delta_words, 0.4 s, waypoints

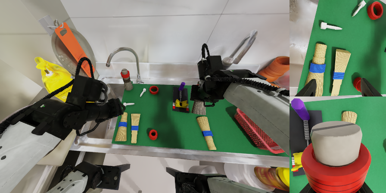R 268 403 266, 31 87 39, 94 -21 -29, 53. L -138 390 190, 26 86 45, 92 -36 17, 62. Camera 556, -3 83 56, 100 3 0

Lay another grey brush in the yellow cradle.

R left 58 down 26 near 25 tipnear 27 ccw 2 tipleft 18 close 40 L right 128 down 33 away 27 tipaway 11 cw 11 tipright 5 close 1
